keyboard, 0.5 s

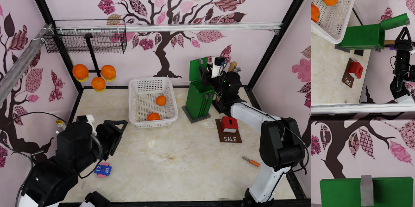R 232 544 695, -36 -8 93, 93 0 36, 43. L -117 504 318, 47 42 78, 39 -89 24, 61. Camera 873, 0 76 65, 100 1 0

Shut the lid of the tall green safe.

R> a6 r2 w15 L> x1
